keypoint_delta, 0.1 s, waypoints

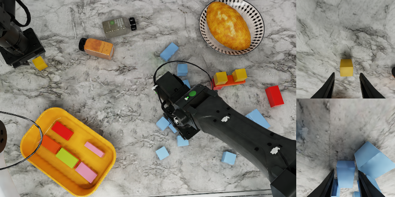R 95 736 116, 0 100 0, 62 0 -79, 46. L -342 697 309, 1 100 6, 85 -4 52, 49. Camera 749, 0 97 25, 100 0 0

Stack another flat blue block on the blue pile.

R500507498509501490498499503 L500500500496500498504499502
